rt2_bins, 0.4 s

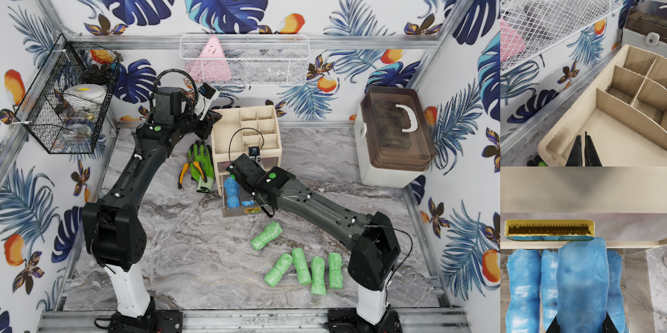R 361 -3 174, 57 3 -82, 10 -99 3, 27. L 530 113 295, 63 -64 -44, -73 -68 -4, 5. Camera -86 26 944, 56 -1 -83, -1 -100 1

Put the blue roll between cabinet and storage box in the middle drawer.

0 128 128 108 128 128 128 198 128 128 128 128 128 127 240
